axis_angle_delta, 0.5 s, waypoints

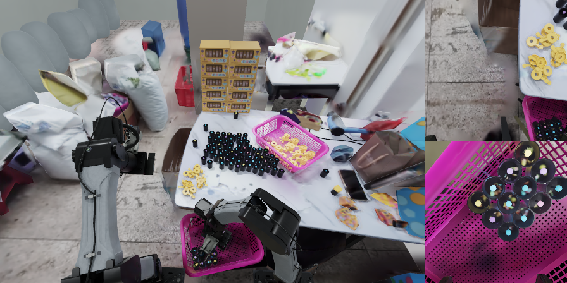R 144 15 -48, -16 6 -98, 53 85 -4, 63. L 276 276 318, 50 1 -87, 0 -100 0, 92. Camera -96 19 846, 68 2 -74, 3 -100 0

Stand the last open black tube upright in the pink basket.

right position: -0.4 0.8 1.2; rotation: 0.94 0.28 -0.18 2.8; gripper: 6.4
left position: 0.0 0.0 0.0; rotation: -0.44 -0.72 0.54 0.1
